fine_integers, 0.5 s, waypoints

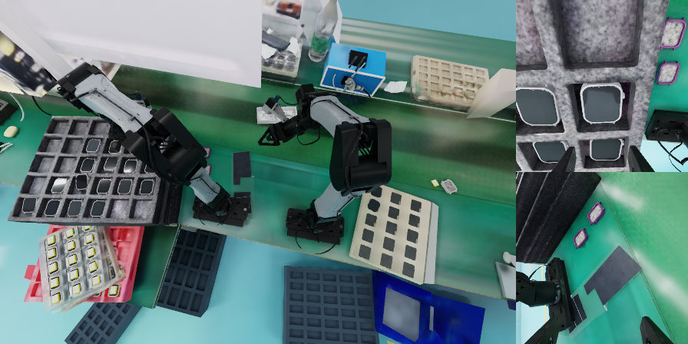R 236 50 129, -24 76 -60, 67 -32 -67, 68. L 119 410 192, -5 -1 -100, 12 -99 1, 44. Camera -120 14 765, 34 6 -94, 17 -98 0
23637,4954,12868,-20077,-9444,-1521,6814,11870,40984,19239,31257,1868,-733,4436

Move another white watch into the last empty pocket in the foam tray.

23620,4972,12892,-20063,-9450,-1525,6774,11672,40952,20982,31303,1759,1104,4378
